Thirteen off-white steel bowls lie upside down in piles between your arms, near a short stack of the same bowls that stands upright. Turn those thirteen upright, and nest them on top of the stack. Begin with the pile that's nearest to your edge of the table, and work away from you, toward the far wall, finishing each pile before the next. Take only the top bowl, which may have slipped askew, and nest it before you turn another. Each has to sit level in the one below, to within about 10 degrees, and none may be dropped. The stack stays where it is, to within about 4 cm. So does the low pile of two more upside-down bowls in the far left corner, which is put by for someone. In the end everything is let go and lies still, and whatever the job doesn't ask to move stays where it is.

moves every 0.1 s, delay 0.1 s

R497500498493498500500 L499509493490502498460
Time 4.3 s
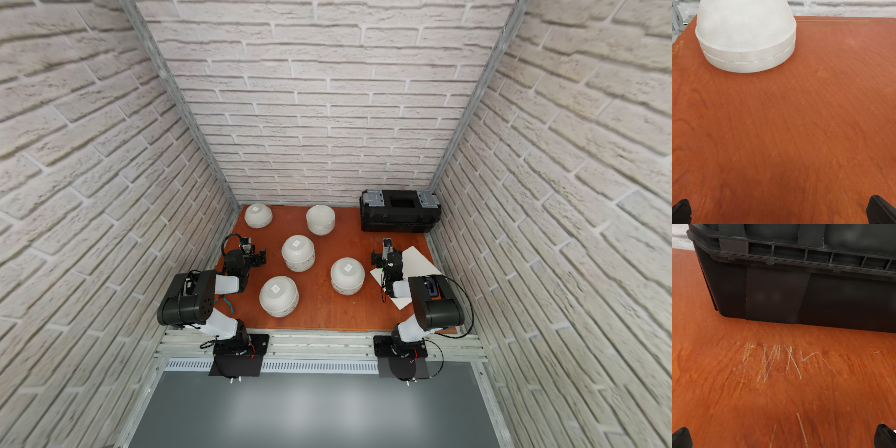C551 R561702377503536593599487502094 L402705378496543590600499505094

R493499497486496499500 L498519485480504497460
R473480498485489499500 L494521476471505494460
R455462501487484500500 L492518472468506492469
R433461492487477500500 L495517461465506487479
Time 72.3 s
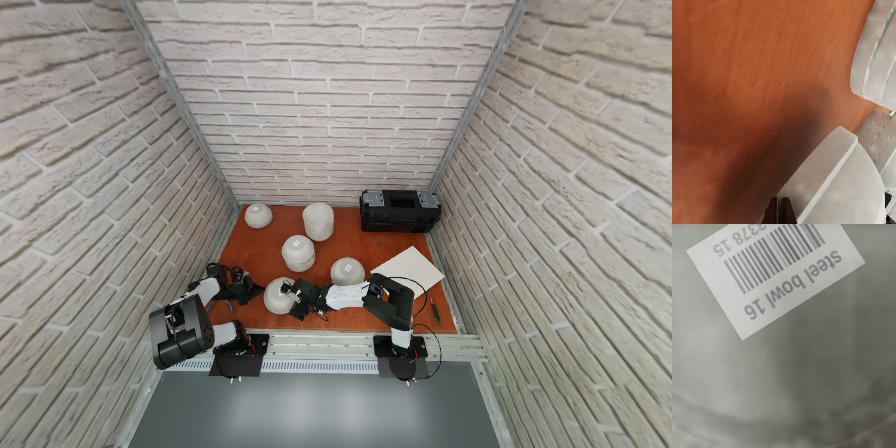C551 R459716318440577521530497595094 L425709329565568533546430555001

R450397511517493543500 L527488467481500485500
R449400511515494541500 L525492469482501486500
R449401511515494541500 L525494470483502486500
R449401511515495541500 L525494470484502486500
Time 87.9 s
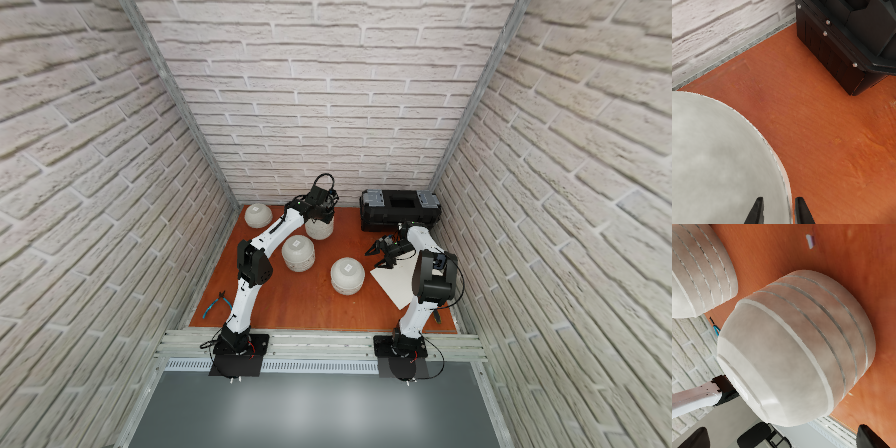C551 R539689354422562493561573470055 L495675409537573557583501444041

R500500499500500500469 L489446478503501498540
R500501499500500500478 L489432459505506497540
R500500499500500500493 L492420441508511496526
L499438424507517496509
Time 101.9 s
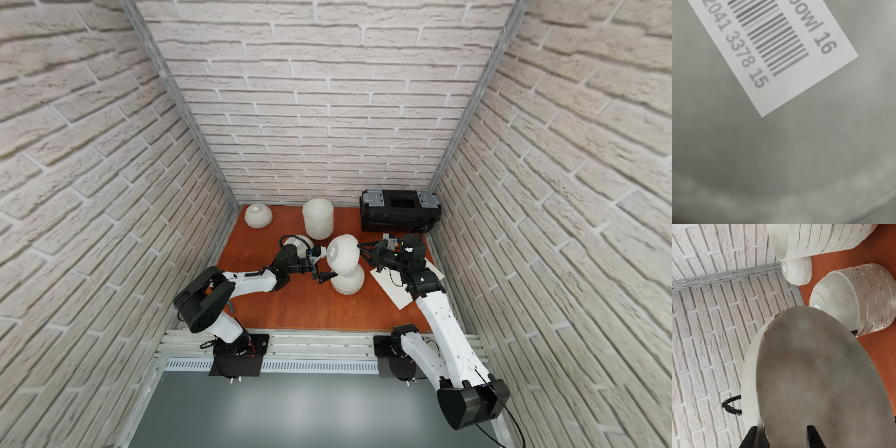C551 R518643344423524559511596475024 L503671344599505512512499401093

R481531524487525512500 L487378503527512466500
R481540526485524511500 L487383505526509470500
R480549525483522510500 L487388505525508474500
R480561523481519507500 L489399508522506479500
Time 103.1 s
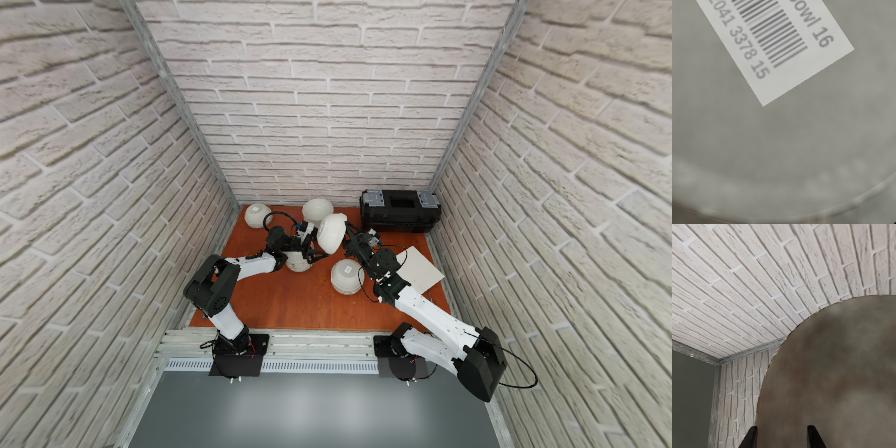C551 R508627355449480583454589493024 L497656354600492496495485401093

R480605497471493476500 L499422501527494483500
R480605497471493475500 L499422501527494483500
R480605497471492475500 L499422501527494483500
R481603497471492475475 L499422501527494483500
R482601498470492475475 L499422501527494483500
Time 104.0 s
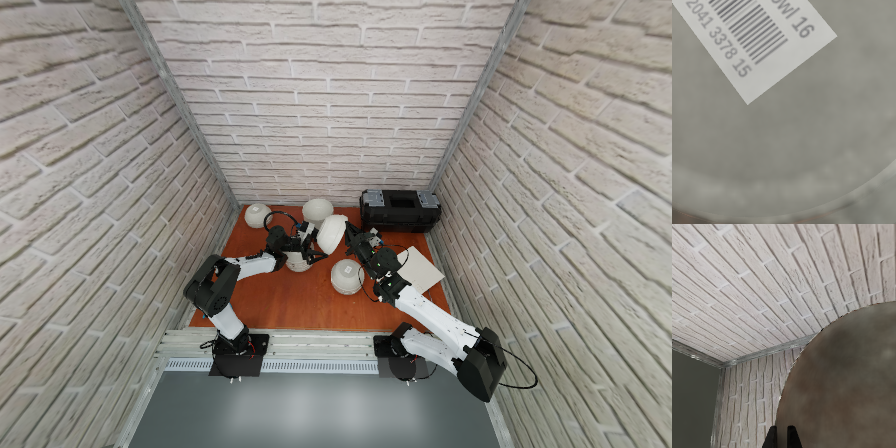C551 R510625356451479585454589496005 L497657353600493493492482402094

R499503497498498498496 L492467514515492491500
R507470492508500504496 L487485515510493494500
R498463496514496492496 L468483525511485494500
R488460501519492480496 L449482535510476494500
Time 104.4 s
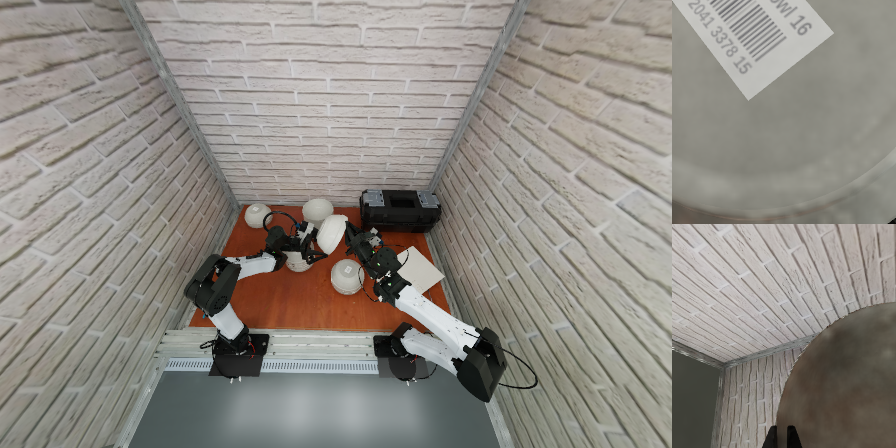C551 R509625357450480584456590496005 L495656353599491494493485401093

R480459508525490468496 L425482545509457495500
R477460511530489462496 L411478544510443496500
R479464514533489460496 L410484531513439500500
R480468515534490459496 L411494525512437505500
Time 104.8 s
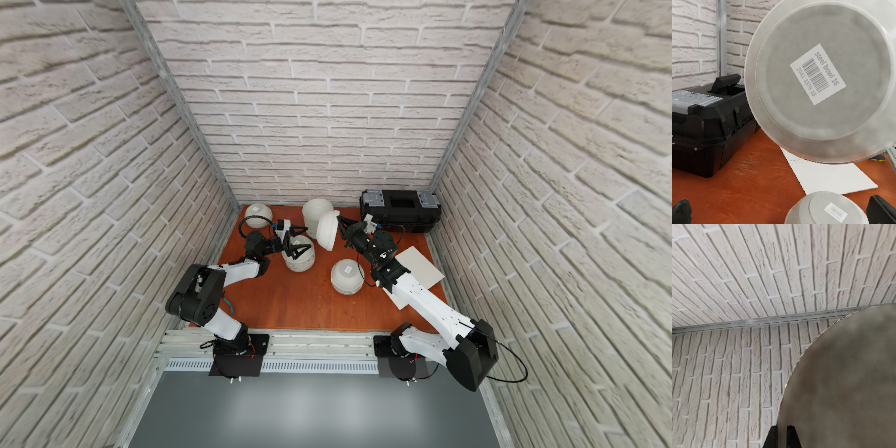C551 R500624363433492574493600504004 L469654365591487539538490408093

R481474516535490459496 L432510520507450507500
R481478517535490458496 L450519517503463507500
R484484519535490458496 L470515515501477505500
R486488521535490457496 L481509511501486504500
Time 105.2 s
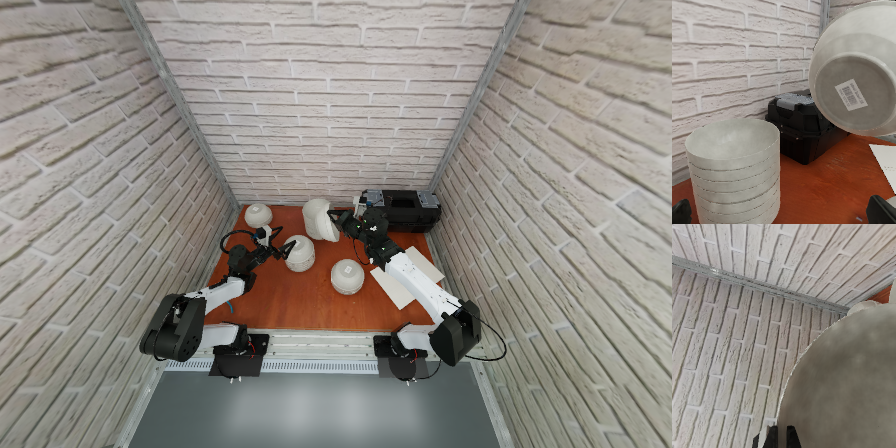C551 R491627370423510562533590526004 L453659368570490571571496430093

R489494523535490457496 L489499507502491503500
R490498526534489457496 L492497505502494502500
R492505527533488456496 L494497504502495501500
R493510529532487456496 L495496503502496501500
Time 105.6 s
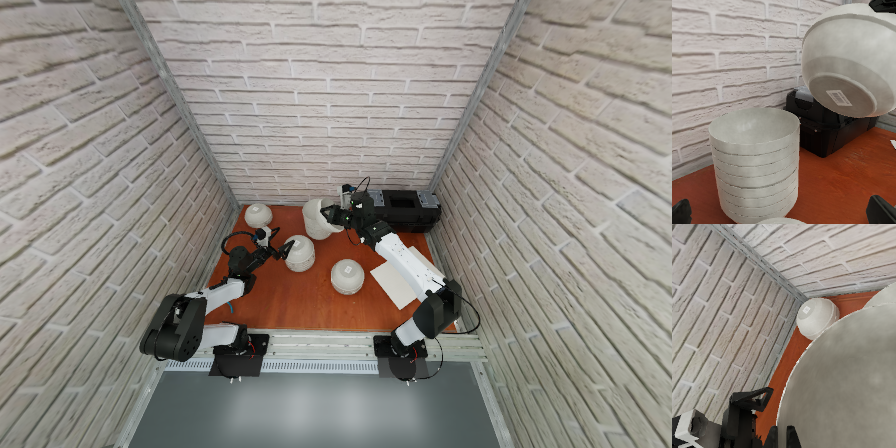C551 R485635378423533554561561550004 L452660369566491574574498433093

R495515531530487456496 L495496502502497501500
R497517534530487457496 L497496501
R494515535527488462496 L498496500
R491512535525489467496 L500497500
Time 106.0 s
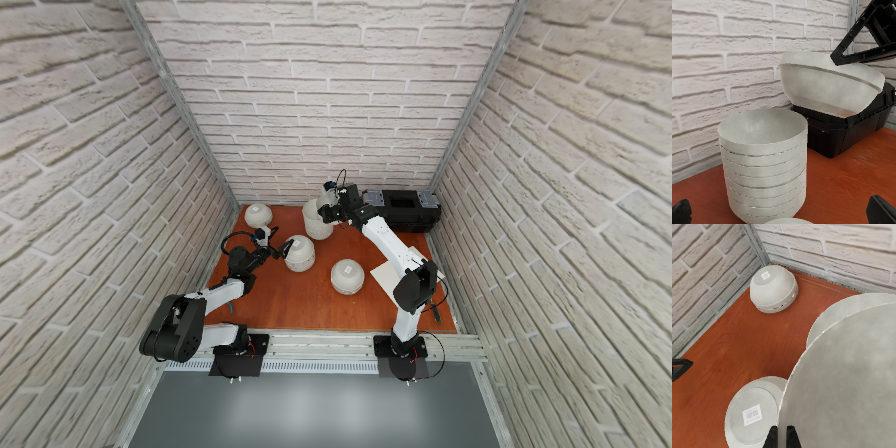C551 R482648387432555549569523569004 L451659370564490576576499435093

R488501532521492479496
R486492529517495489496
R492481521515499496496
R497478515512501499496
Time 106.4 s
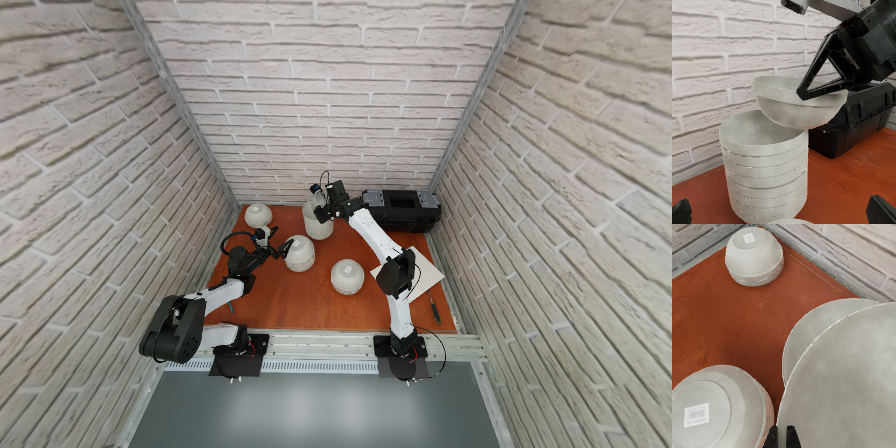C551 R477655394438563547564505577004 L450659370564490576576499435093

R501477511511502500496
R501476511510502501496
R501476512511502502496
R500476512511502502496
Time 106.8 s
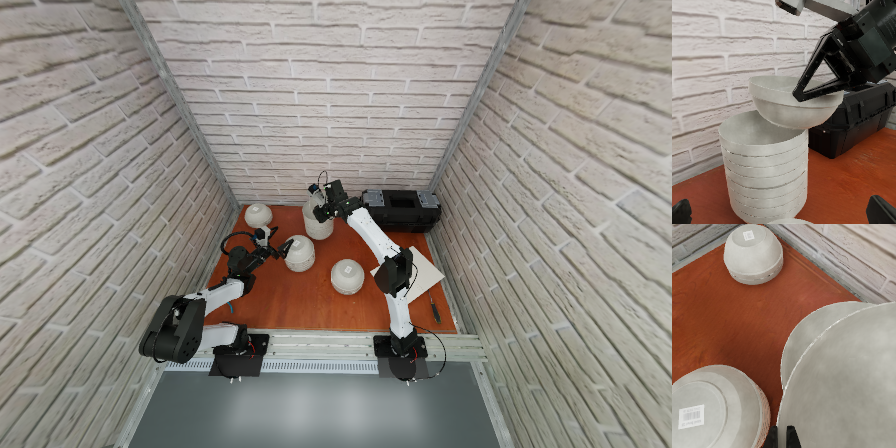C551 R477656394439564547564504577004 L450659370564490576576499435093

R500476511510502502496
R499477509509502503496
R498481507508501503496
R499490504504500502496
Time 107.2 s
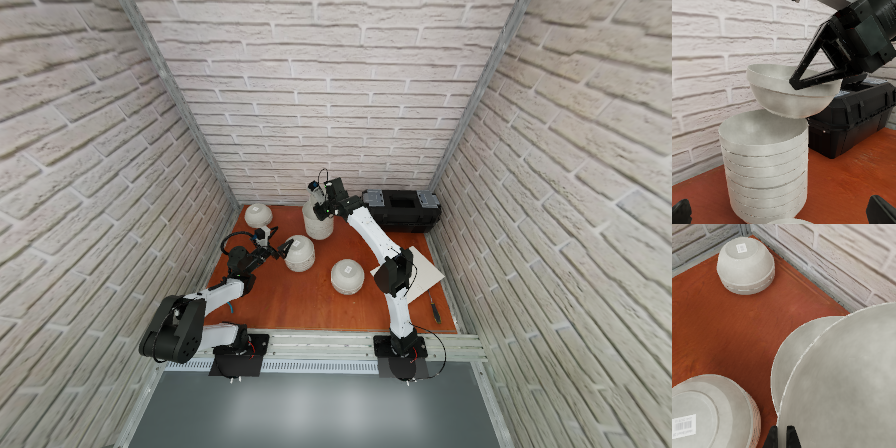C551 R477651397439559553565499576004 L450659370564490576576499435093

R500495500
R500498498
R500498498
R501498498
R500499498
R500499498
R501499498
R500499498
R500499498
R500499499
R500499499
R500499499
R501499499
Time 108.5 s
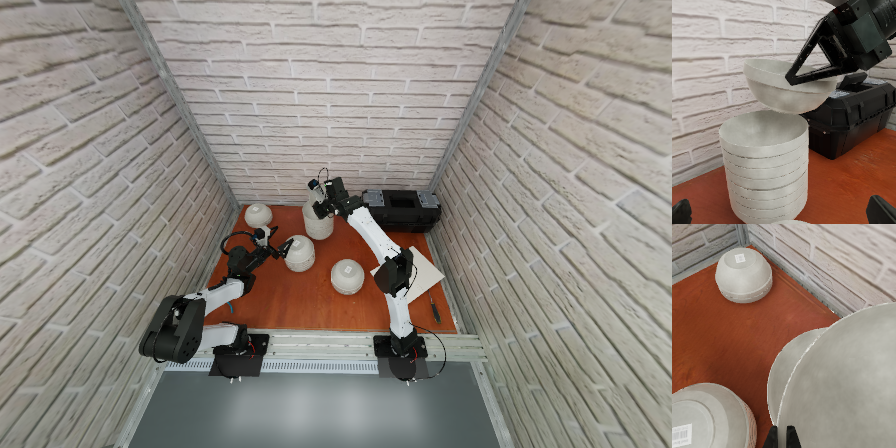C551 R476650397439558553565498576004 L450659370564490576576500435093

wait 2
R492506505499502500496 L512515499490500504500
R483512510498504500496 L525530498480499508500
R473520515497504500496 L544542490472503515500
R467535520495504499496 L554553484468506520500
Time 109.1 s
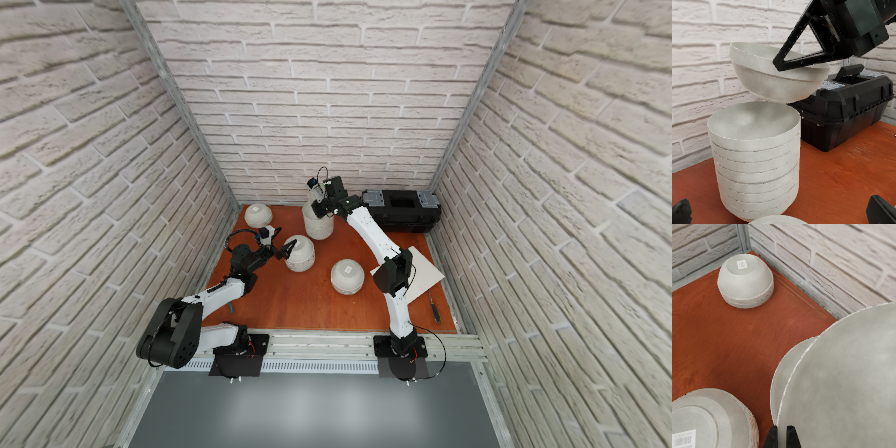C551 R473647398437555555565498576004 L459661368567501574574496433093

R476555516491503496496 L554562473466509527500
R487566511488504493496 L551567463466511532500
R498560506488505492496 L544569451469514538500
R502550504489505491496 L537570443471516541500
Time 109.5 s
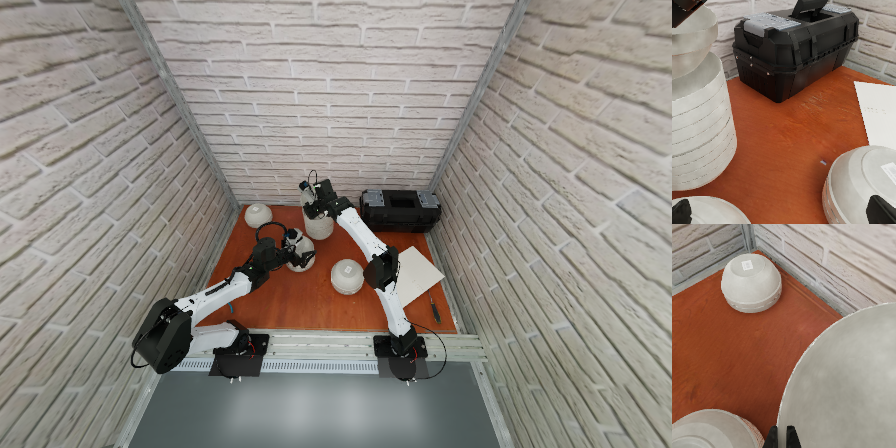C551 R466658401438559552565502576004 L480671359573535558564493423093

R502550502488504491496 L528565440476517541500
R501553500487503490496 L522558442481518540500
R502555497486503490496 L517550457487516533500
R504554495486503490496 L515542471491514527500
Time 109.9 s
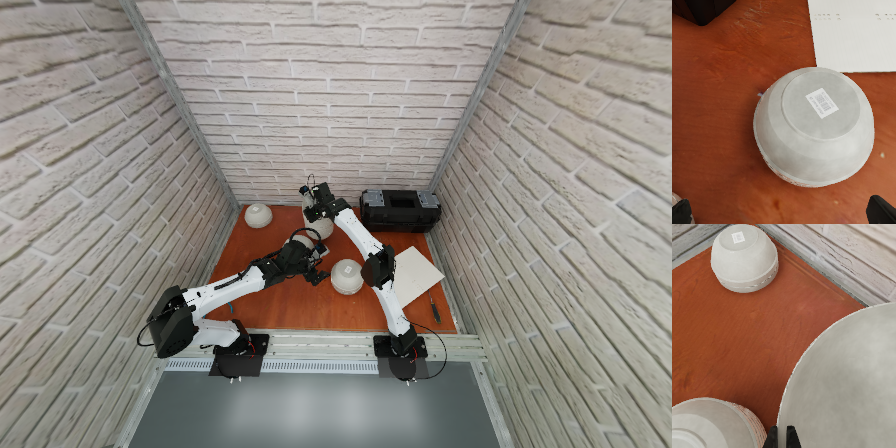C551 R466665402441565549566504575004 L494684341565568534547498412093

R505548493487503491496 L509536488494508518500
R506546493487503491496 L506530499496505511500
R506545494487503491496 L501521501498502507500
R506545494488503491496 L500514501499501504500
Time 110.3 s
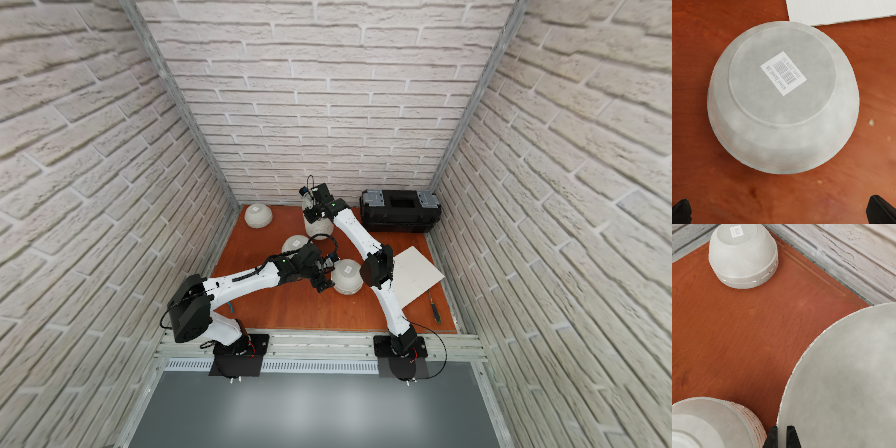C551 R466666402442565548566504575004 L497692339558577526541499409093

R506545494488503491496 L500508500
R506544494488503492496 L500507501
R506542493488502492496 L500507501
R506539493488502493496 L500507501
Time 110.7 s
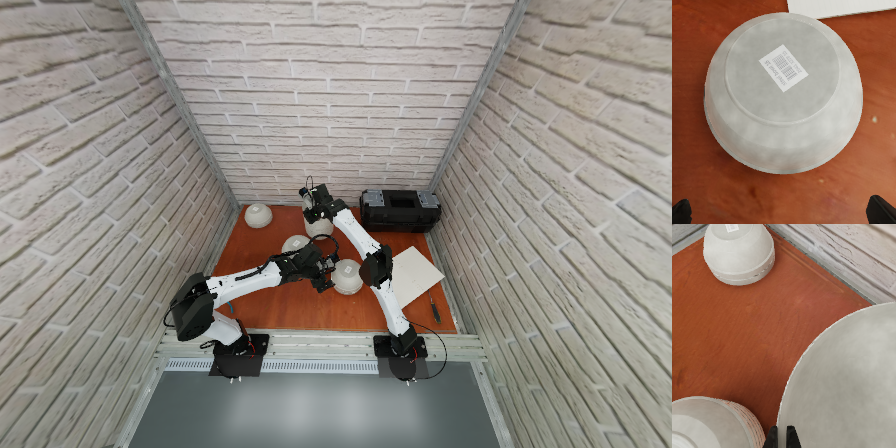C551 R466667402444567549567502574004 L497692339557578526541500409093

R506537493489501494496 L500506500
R506536493489501494496 L500504500
R505536493489501494496
R506536493489501495496
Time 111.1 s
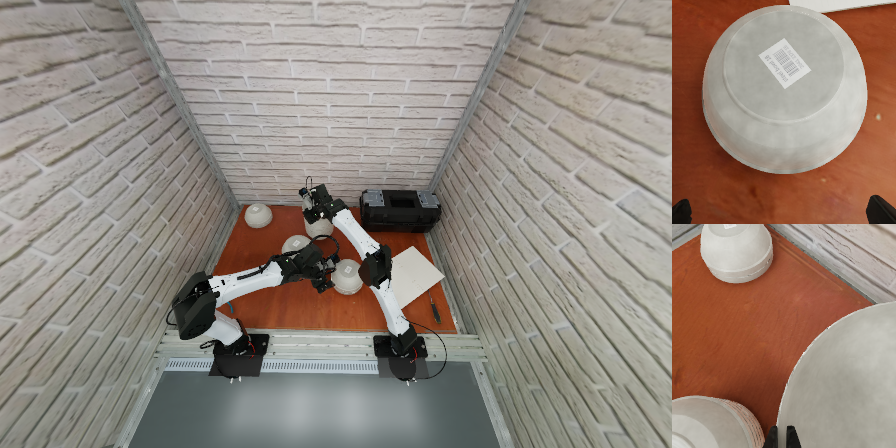C551 R466668402444567549568502574004 L497694339556579526541500409093

R506535493489501495496
R502506496497500500520
R499476500505499506520
R508461490506498508516
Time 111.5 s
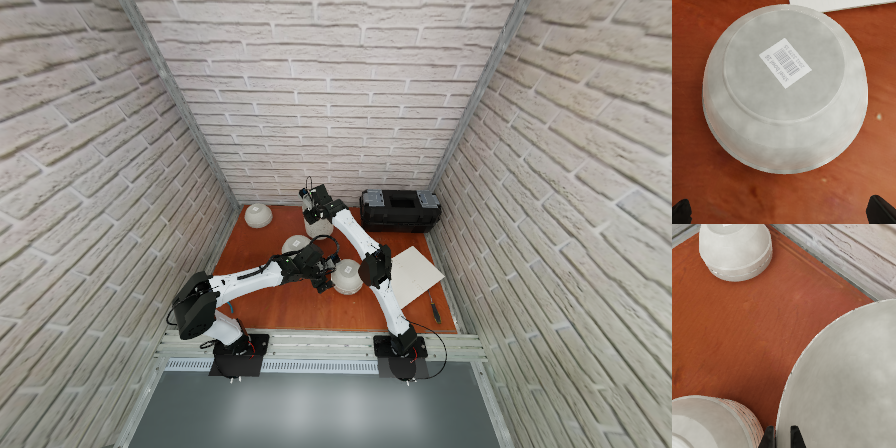C551 R466671402445569548568504573022 L497694339556579526541500409093

R516439482510498511500
R541438467502498509500
R559439458495499507500
R567462462488501506500
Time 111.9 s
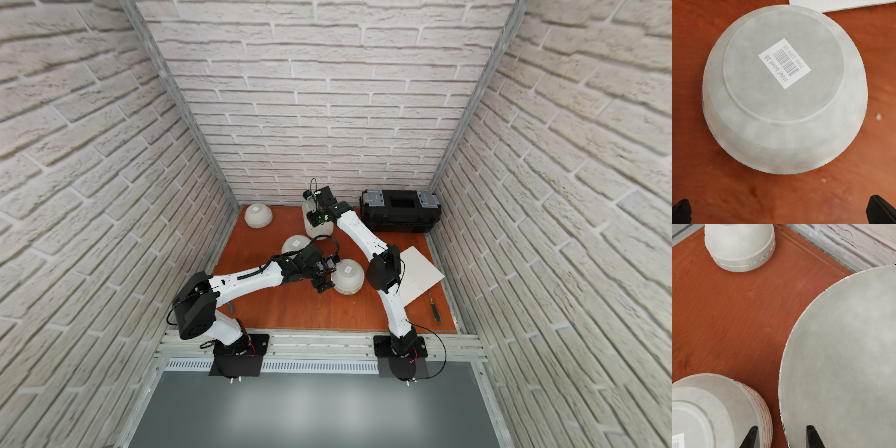C551 R475664393444569545568508573024 L497694339556579525541500409093

R573488470482504505500
R569516473477505505500
R562531473473506505500
R556534468472506508500
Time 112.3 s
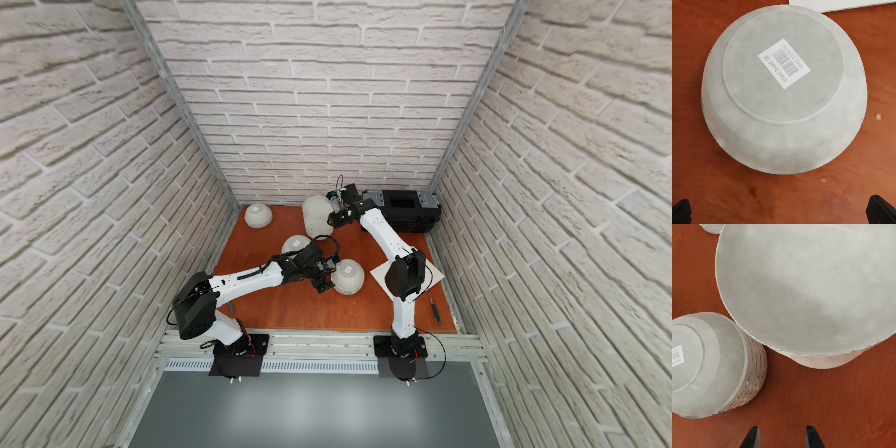C551 R500671387448579531576526560024 L497694339556579525541500409093

R552527466473508511500
R549522462474510514500
R546518461474512517500
R542519459473515520500 L502498502501500499500
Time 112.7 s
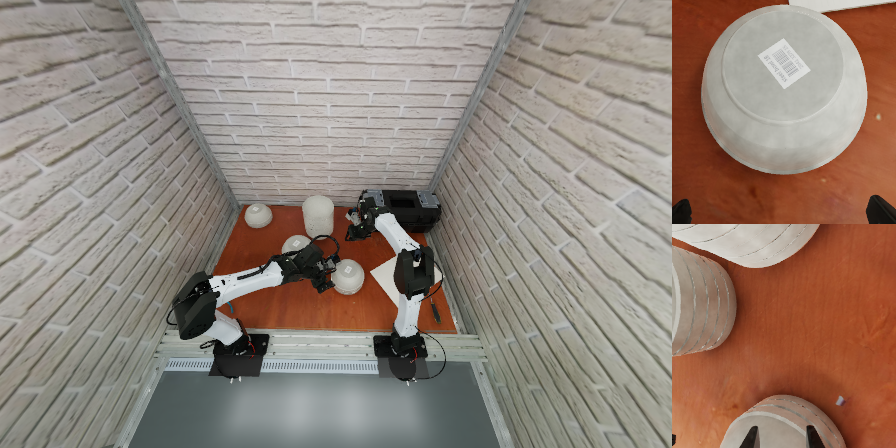C551 R519689376446584509581549533024 L497694339556579525541500409093

R538521457472518522500 L504496503502501498500
R532523456472521523500 L503511508502500497500
R527522457473522524500 L503526512503500497500
R517518468481520521500 L505542510501499499500
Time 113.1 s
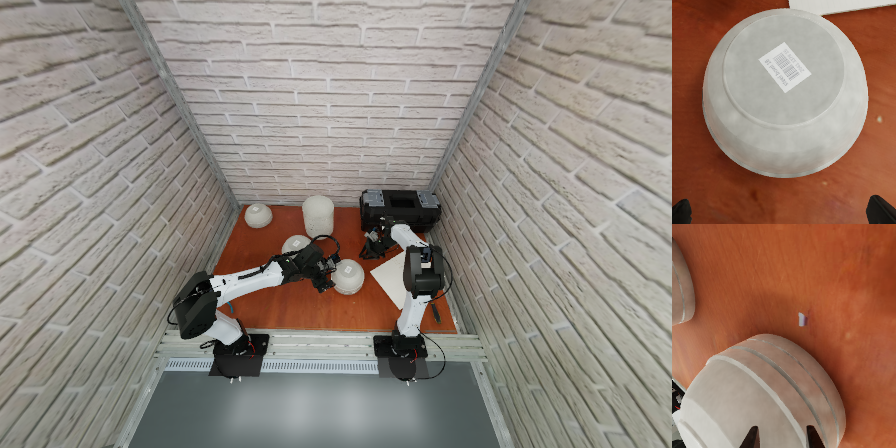C551 R534705360433574493574566490024 L499695340558577527541501409093

R509516478487517518500 L506552505499499501500
R500512489494510512500 L509542502498499501500
R494511494498505509500 L510529501499499501500
R494503500502502506500 L508513501
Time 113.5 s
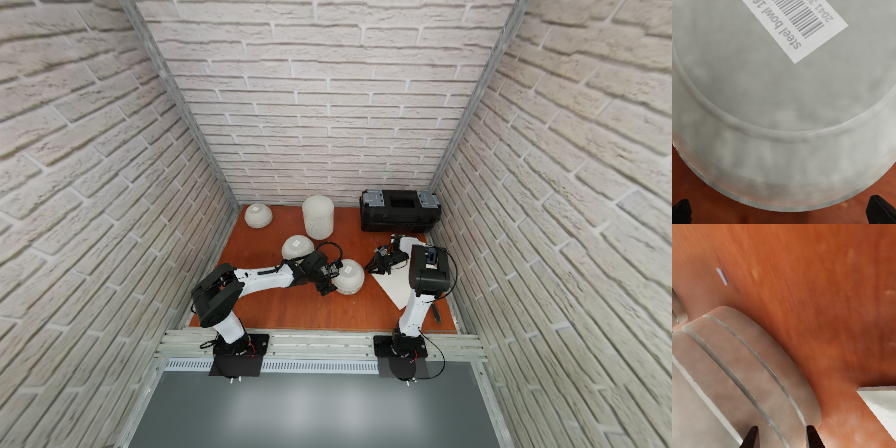C551 R538713352425565492564570467024 L500711341554581524541500409093

R495497502504501505500 L505504500
R496492504505501505500 L502499502501499497500
R496491503505500505500 L501498503501498497500
R496491502504500504500 L501499502
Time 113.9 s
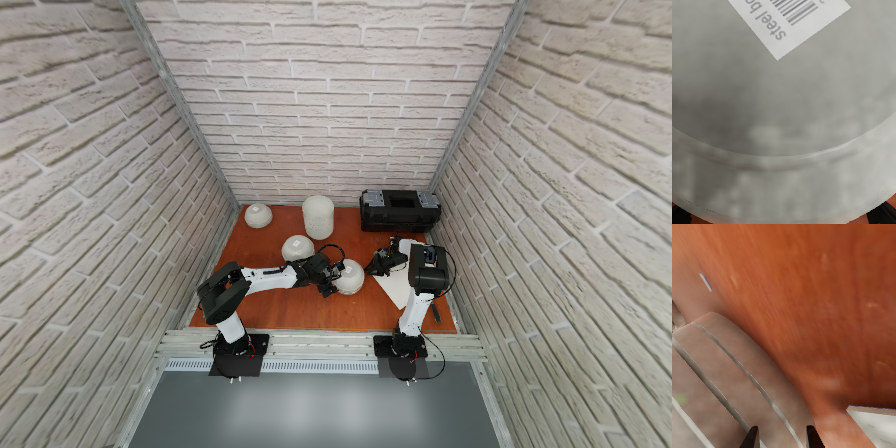C551 R537714352424564493563570466024 L502712341554581524540500408093

R496491502504500504500
R497491501504500504500
R498492501503499503500 L498502500
R499493502503499501500 L498501500
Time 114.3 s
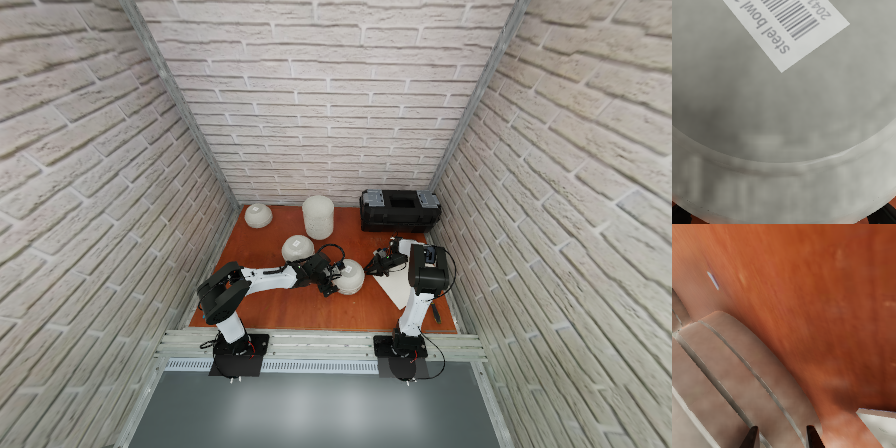C551 R536713352422562493560572466024 L502712341555580525541500409093

R500494502503499500500 L498501500
R501495502
R501496502
R501498501
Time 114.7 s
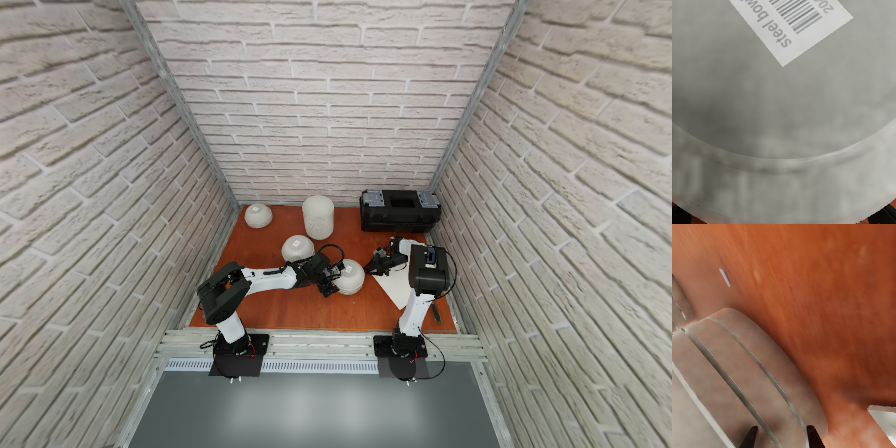C551 R536712353422562495560574468024 L502712341555580525541500409093

hold
hold
hold
hold
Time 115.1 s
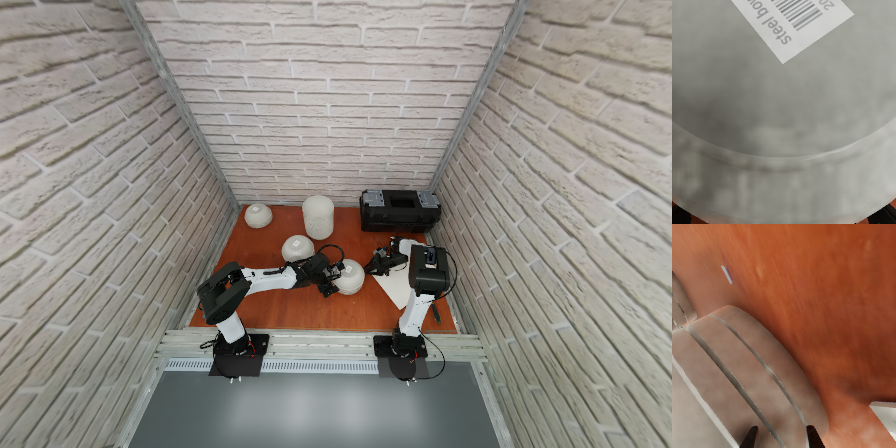C551 R536712352421562494560573468024 L502712341555580525541500409093

hold
R497501499500499500500 L505495501502501498500
R493501497500498500500 L510491503503502496500
R489499491497497502500 L518481508507502491500
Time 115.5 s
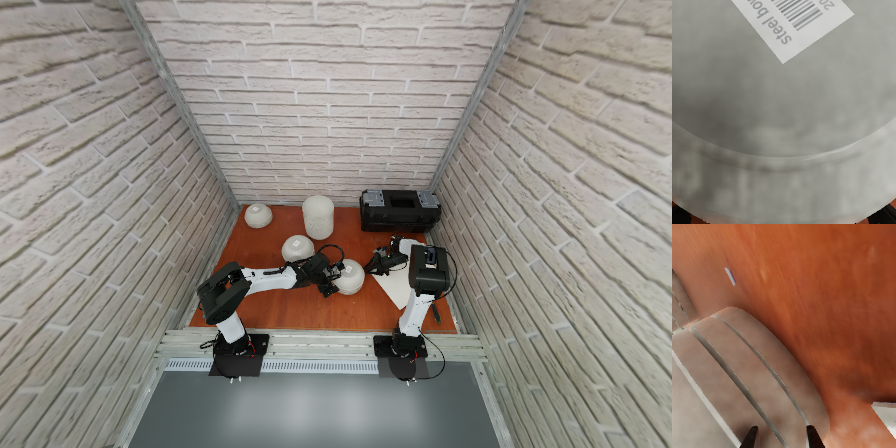C551 R536712353421562494560574469024 L502712341555579525541500409093

R484496486494496504500 L526471513510502487500
R481494481492497506500 L535458517512503482500
R477492475489496508500 L543444521515503477500
R478492475489496508500 L541445521515503477500
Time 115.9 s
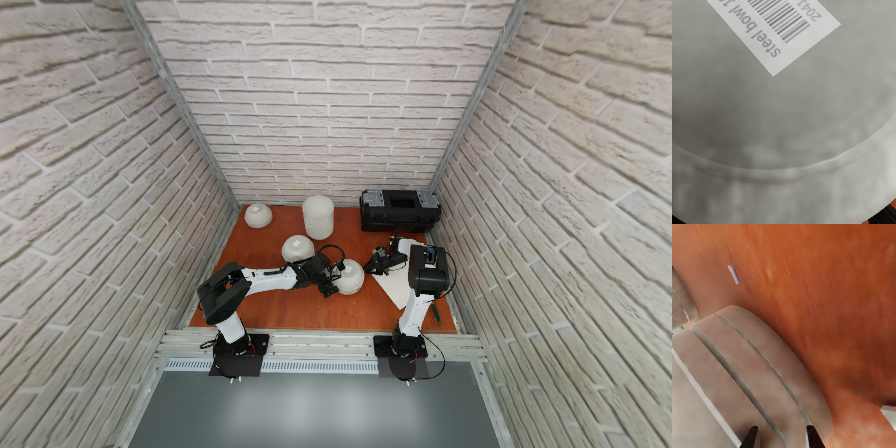C551 R535712353422562494560574470024 L503712341556579525540500409093

R479492475489497508500 L541445521514503478500
R479492475489497508500 L541446521514503478500
R479492475489497508500 L541445522514503478500
R479492475489497508500 L541445521514503478500
R479492475489497508500 L541445521514503478500
R479492475489497508500 L541446521514503478500
R478492475489497508500 L541446521514503478500
R479480473486501508500 L544435519516507474500
R479468471484505509500 L546425516518510471500
R481455467484509509500 L547409515522513465500
R482449464483512510500 L548394513526515459500
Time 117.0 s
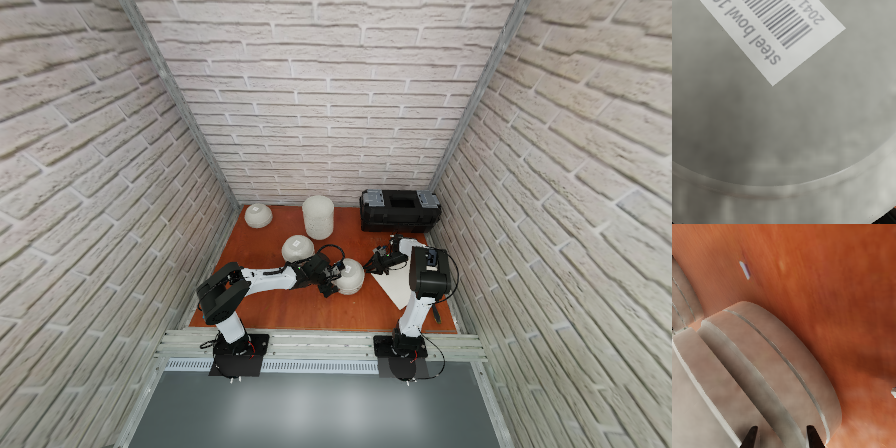C551 R535706352422562498560573468024 L503710341558578525539500408093

R484447466486516512500 L546383509530518452500
R485448470489518513500 L545376506533519448500
R485450470490519513500 L541372502534519446500
R485452473491518512500 L536367500534519446500
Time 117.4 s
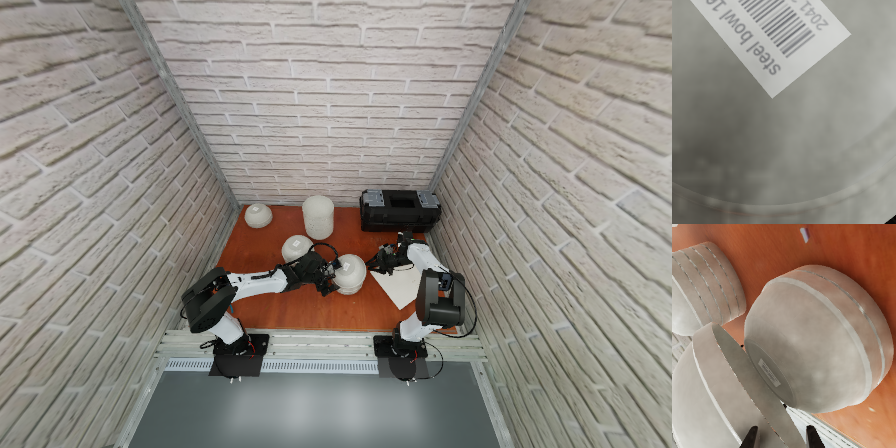C551 R535687347420559514550577460024 L504699340575561527532502405093

R485458478492519510500 L530365497533519445500
R487465482493521507500 L524363494533519446500
R486469486493521508500 L519369492531518448500
R485471491494522510500 L515373491530518449500
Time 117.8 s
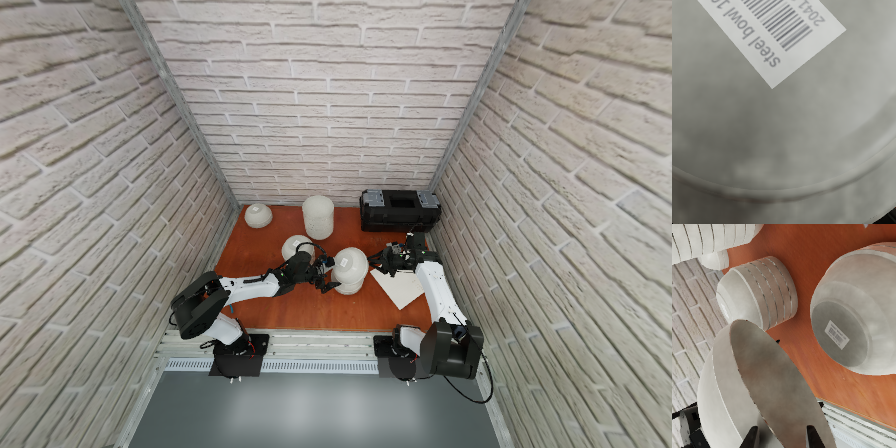C551 R533667343422550536535584459024 L506686340590536525525505403093

R484474498495523512500 L510375492528516451500
R484478503495524513500 L505378492527516453500
R481485510494523515500 L501373495527515454500
R479491514493522517500 L497370497528513455500
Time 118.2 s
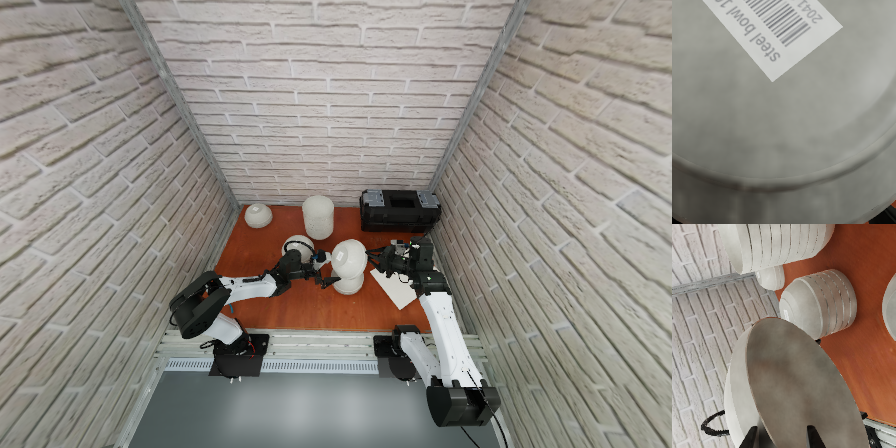C551 R527648341425533557517593468024 L506672341597510520520504402093

R475510523489520516500 L492377499526511459500
R473524527487519515500 L489381500525510461500
R471534529485516514500 L487385501525509465500
R469544529483514513500 L486388502525508468500
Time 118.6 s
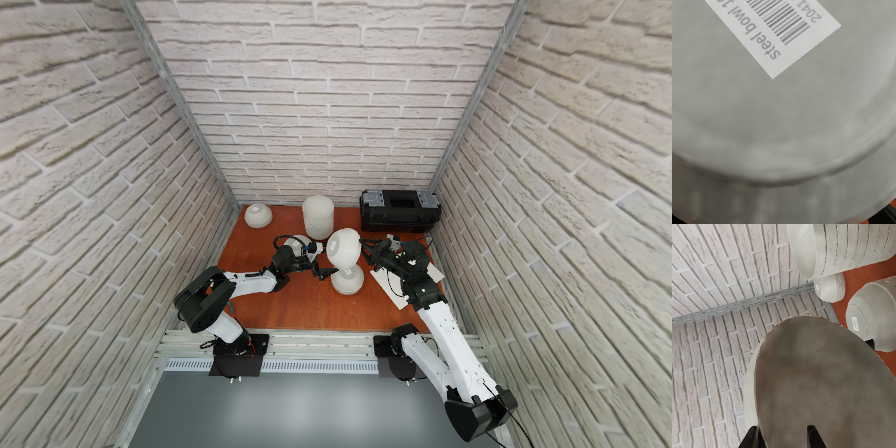C551 R519636346430511570493597477025 L503663346598494517517498401093

R468556527481511511500 L486393502525507471500
R466567525478509509500 L486397502525506474500
R467583519474504502500 L487402500526504476500
R466596513470499495500 L487405500528502477500
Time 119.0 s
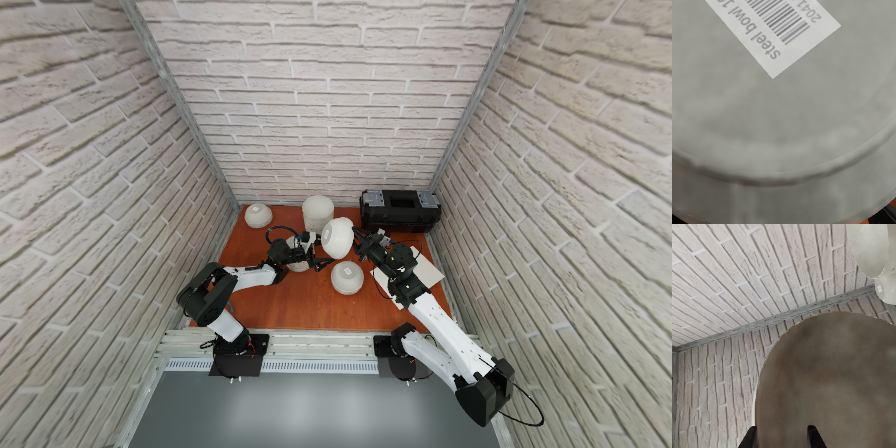C551 R513628353437491577468593485025 L499656352598488515514492401093

R471601507469496489500 L491410495529501478500
R476604502469494485500 L494413491530501479500
R478605498469493483500 L496413488531500479500
R479605497469493482500 L497414488532500479500
